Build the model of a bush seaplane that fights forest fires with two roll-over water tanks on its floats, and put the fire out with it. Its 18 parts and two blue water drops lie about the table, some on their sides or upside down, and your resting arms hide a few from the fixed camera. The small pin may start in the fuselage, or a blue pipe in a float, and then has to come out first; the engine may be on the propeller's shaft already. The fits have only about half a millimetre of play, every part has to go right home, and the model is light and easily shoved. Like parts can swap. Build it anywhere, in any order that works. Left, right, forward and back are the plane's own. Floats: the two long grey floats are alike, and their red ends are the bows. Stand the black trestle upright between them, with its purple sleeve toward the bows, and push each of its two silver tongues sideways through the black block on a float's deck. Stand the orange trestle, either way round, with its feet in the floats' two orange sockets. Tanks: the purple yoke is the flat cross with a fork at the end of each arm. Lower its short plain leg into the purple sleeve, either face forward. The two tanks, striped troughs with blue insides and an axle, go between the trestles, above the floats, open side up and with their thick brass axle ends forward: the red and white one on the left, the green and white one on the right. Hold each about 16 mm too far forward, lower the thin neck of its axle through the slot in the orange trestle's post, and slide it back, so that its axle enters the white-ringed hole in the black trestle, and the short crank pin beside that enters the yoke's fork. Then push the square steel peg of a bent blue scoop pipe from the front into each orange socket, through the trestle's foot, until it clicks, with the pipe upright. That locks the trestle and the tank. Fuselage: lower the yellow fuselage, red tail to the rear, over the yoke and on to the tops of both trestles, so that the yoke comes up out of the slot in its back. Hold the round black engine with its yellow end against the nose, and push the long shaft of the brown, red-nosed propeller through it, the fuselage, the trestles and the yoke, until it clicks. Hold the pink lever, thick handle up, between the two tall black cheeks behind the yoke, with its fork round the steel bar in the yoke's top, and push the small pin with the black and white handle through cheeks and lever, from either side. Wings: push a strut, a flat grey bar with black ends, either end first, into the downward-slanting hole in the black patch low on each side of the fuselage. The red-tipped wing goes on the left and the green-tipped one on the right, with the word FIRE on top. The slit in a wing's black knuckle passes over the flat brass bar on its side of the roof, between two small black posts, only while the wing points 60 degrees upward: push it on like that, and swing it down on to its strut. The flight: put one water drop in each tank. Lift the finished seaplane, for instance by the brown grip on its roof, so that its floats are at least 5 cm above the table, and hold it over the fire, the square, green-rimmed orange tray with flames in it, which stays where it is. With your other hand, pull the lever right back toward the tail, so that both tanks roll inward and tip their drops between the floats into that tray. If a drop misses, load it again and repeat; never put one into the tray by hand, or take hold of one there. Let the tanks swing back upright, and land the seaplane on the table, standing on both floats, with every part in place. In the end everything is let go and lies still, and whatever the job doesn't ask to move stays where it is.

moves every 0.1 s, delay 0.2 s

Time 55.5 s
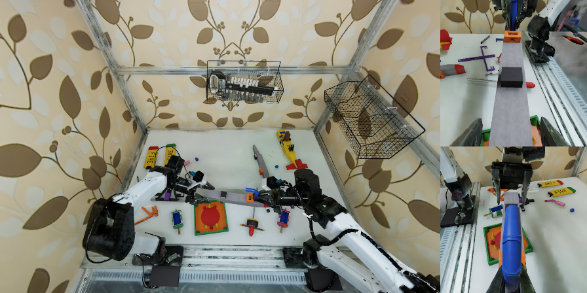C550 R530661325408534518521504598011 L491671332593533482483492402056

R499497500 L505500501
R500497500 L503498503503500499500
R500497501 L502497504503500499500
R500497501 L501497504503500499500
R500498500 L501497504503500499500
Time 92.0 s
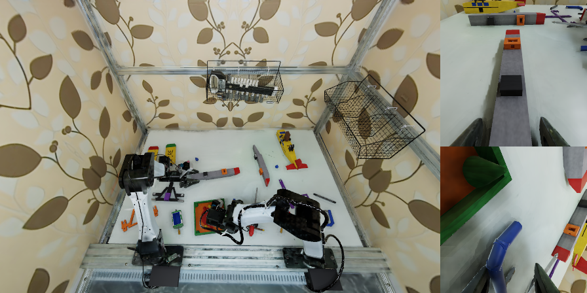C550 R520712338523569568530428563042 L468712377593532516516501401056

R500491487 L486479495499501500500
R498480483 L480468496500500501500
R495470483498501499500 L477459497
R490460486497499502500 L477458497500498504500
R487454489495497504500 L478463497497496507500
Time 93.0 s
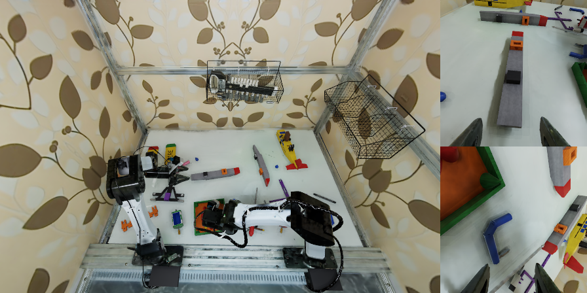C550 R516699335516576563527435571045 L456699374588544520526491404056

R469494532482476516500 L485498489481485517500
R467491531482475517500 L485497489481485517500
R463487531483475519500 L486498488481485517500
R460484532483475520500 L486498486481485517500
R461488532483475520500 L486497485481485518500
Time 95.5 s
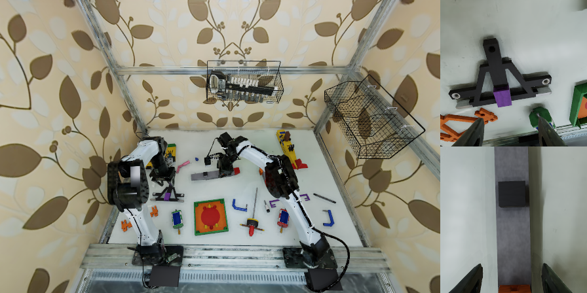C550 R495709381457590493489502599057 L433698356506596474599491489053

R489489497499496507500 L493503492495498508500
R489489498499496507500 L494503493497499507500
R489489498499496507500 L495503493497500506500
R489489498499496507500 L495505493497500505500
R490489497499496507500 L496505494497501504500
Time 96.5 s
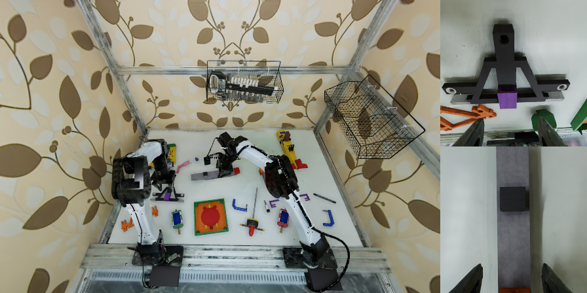C550 R494708381455589493487502599057 L431703353502594466600497495053

R493492498500497505500 L496498496499502503500
R493492498500497505500 L496498496498502503500
R493492498500497505500 L496497496498502503500
R493492498500497505500 L496497496498502503500
R494493498500498504500 L496497496498502504500
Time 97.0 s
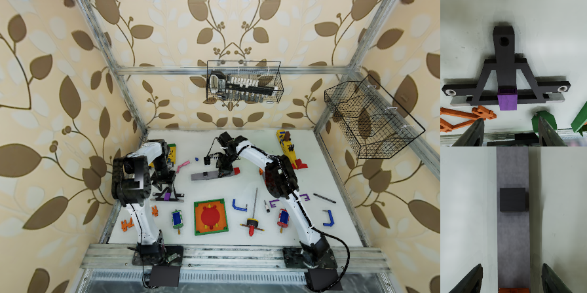C550 R494708381455589492487502599057 L431703353501594467600497495053

R495493499500499503500 L496497496498502504500
R497494500 L496497496498502503500
R498495501 L496497496498502503500
R498495501 L496497496498502503500
R498495501 L496497496499502503500
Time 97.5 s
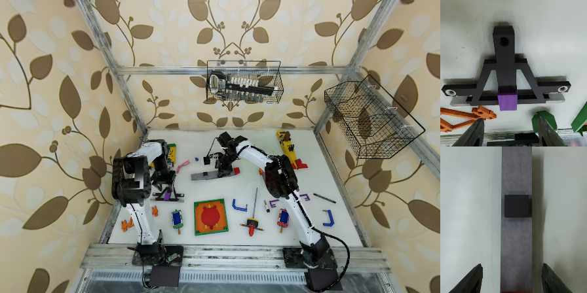C550 R493708380453588491485503599057 L431703353501594467600497495053

R498495501 L496497496499502503500
R498495501 L496497496499501503500
R498495501 L497497496498501503500
R499495501 L497497496499501503500
R499495502 L497497496499501503500
R499496502 L497497496499501503500
R499496502 L497497496499501503500
R500497501 L497497496498501503500
R500497501 L498497496
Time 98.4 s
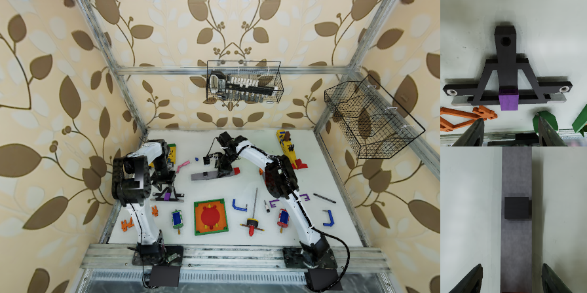C550 R492707380452587491485502599057 L431703353500594467600498495053

R500497501 L499497496
R500497501 L499497497
R500497501 L499497497
R500497501 L499497497
R500497501 L500497497
R500497501 L500497497
R500497501 L500497498
R500497501 L500497498
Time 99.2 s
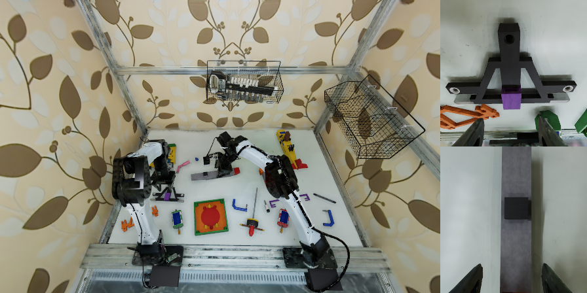C550 R492707380452587491485502599057 L430703353499594466600499494053

R500497501 L500497499
R500497501 L500498499
R500498501 L500498499
R500498501 L500498499
R500498501 L500498499
L500498499
L500498499
L500498500
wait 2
L500498501
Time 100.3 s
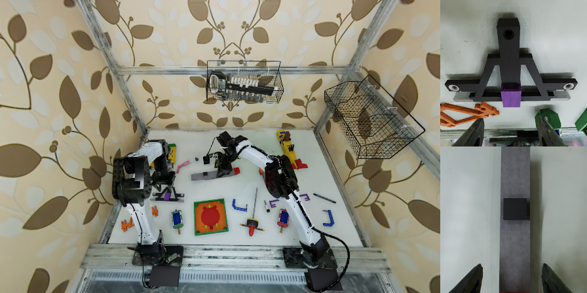C550 R492707380452587491485502599057 L430703352498594465600500494053

L500499502
R499502501501500501500 L499503502502500500500
R497505502501500502500 L499507502
R495512501 L498513500503499500500
R495517500501500502500 L498517499503499500500
R497521498 L498517500503499500500
R497521497 L499515503504499500500
R496518497 L499513504504499500500
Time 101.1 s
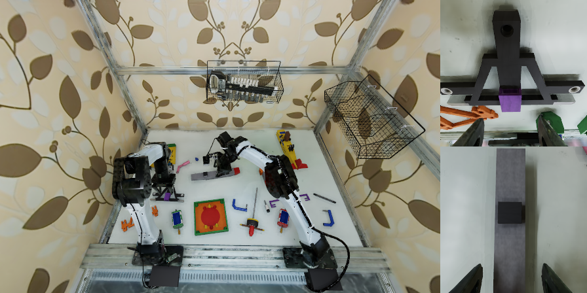C550 R491709381450586493485499599057 L430707350498593464600500494053

R496518497 L499513503
R498520496 L499512503
R499521495497500499500 L499512502502499500500
R500522494496501498500 L499511500501499500500
R501522494496501498500 L499510500
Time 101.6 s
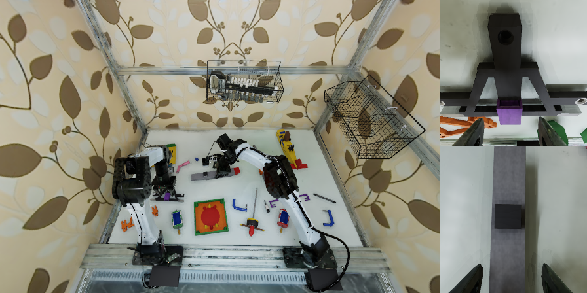C550 R489710382448585494484497599057 L430710350498594465600500494053

R501521494496501497500 L499508501
R502521494496501497500 L499507501
R502520494496501497500 L499506501
R502520494496501497500 L499506501
R502519494496501497500 L499506501
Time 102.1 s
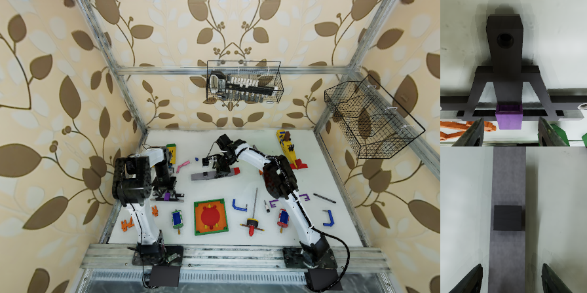C550 R489711382448585494484497599057 L431711350498594466600500495053

R502519494496501497500 L499506501
R502519494496501498500 L499506501
R502518494496501498500 L499506501
R502518494496501498500 L499505500
R503518494496501497500 L499503500
R503519494496501497500
R503519494496501497500
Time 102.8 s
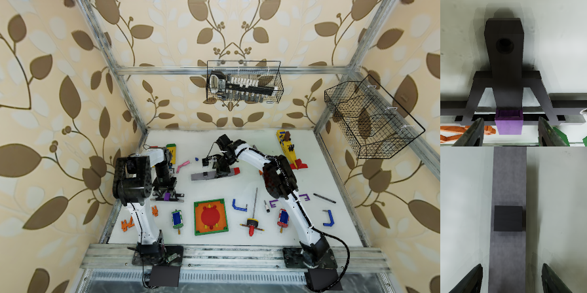C550 R489711382448585494484497599057 L431712350498594466600500495053

R503519494496501497500
R503518494496501497500
R503518494496501497500 L499500500500500500460
R502517495497501498500 L499500500500500500460
R503515496497501498500 L500500500500500500467
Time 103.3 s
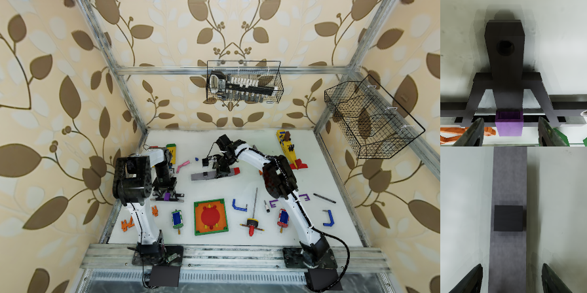C550 R489712381448585494484498599057 L430712350498594466600500495043

R504514498497502498500 L500500500499500500478
R505513499497502499500 L500500500499500500478
R506513499497502499500 L500500500499500500478
R506513499497502498500
R505512499497502498500
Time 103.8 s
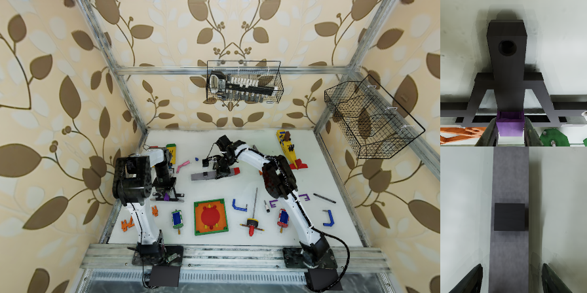C550 R489713381448585493484498599057 L430712350498594466600500495024

R504511499497502499500
R504511499497502499500
R504511499498502499500
R504511499498502498500
R504511499498501498500
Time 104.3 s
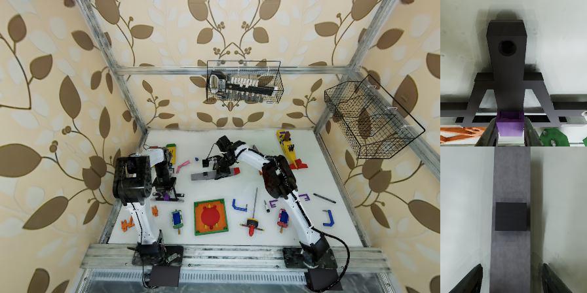C550 R489713381448585493485499599057 L430712350498594466600500495024

R504510500498502498500
R505510500498502498500
R505510500498502498500
R505510500498502498500
R505510500498502498500
R505510500498502498500
R504510500
R504509499
R503506500
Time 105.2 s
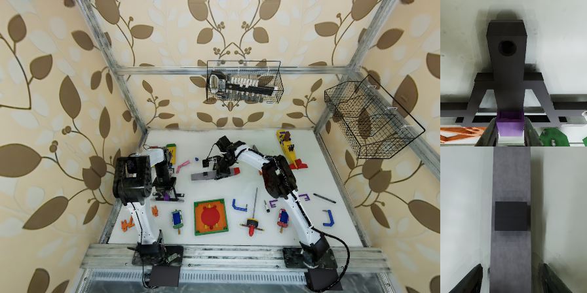C550 R489714381449586493485500599057 L430712350498594465600500495024

R502503500
R502502501
R502502501
R502502501
R502502501
R502502501
R502502501
R502502501
R502502501
R502502501
R502502501
R502502501
R501501501
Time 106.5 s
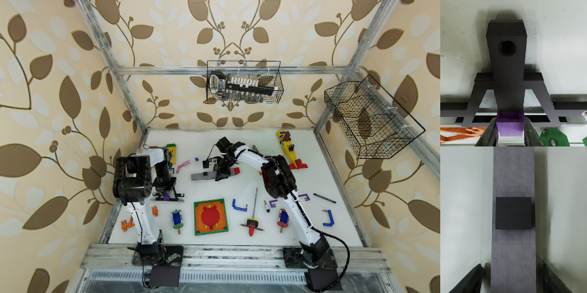C550 R490715380449586492486501599057 L430712350498594465600500495024

hold
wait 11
R500500501500500500460
R500500501500500500460
R500500501500499500461
R500501501501499500467
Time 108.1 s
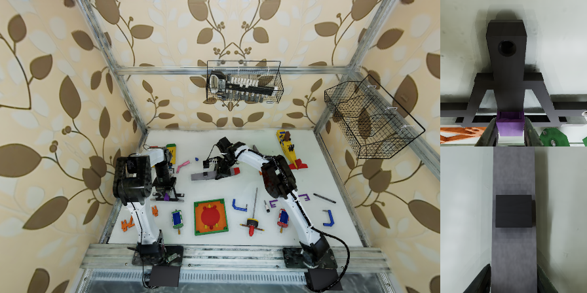C550 R490716380449586492486502599037 L430712350498594465600500495024

R500501501501499500467
R500501501500500500467
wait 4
R501498499 L500497499
R502495498499500499490 L500493498
R502485497498501498490 L500484499
R502474496497503497490 L501474500502500499490
R500463497496509495490 L502467506509500499490
R497454497495514494490 L504462513516501499490
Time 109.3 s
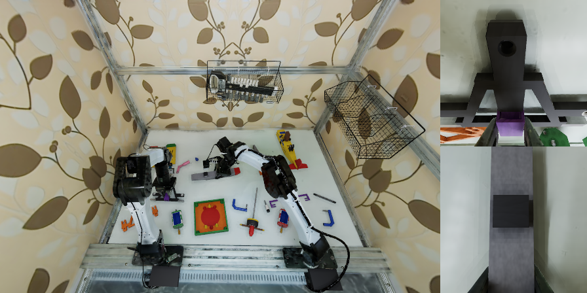C550 R491715381452587492487502599034 L430712349498593464600501495024

R496452498495520493490 L505462519523501499490
R494453496495523493490 L506468521527501498490
R494465493495525493490 L507475521528501498490
R496474494494527493490 L508478522529501498490
R497486496495528494490 L509476526531501497490
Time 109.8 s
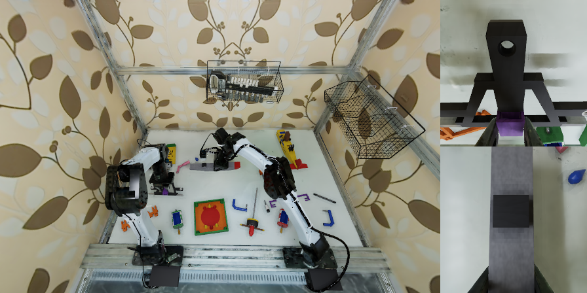C550 R489700384457590502507501600034 L430703353497599483600502495024

R496492499496529495490 L509475529533501497490
R496495499497529496490 L509473530534501497490
R494493501499529497490 L510472531534501497490
R493491502501529499490 L511471533535502497490
R492489503502529500490 L512469534535502497490
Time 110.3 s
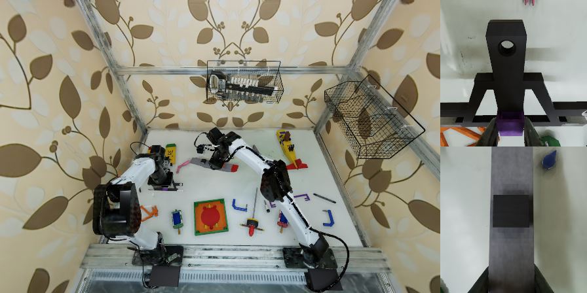C550 R489698385468594512539502592034 L430698357497599513600504497024

R492487504503529501490 L511467535536502497490
R491486506504529502490 L511464536537503497490
R492486505505529503490 L511462536538503497490
R493487503505529504490 L511460536538503497490
R492487504506529505490 L511457536539503497490
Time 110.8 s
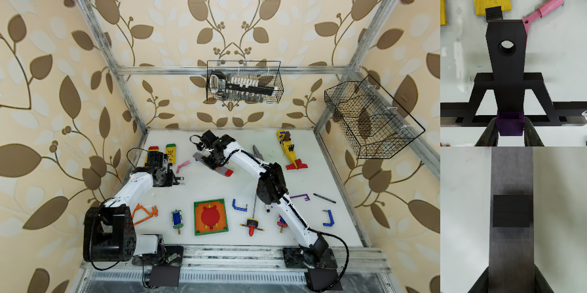C550 R486699386477594524567498574034 L432694362497590543600504499024

R490487506507529507490 L511454537540503497490
R488493508509529508490 L511451536541503498490
R486498510510529510490 L511447536542503498490
R486509509511528510490 L511444535543503499490
R487516508511528511490 L510441534543503499490
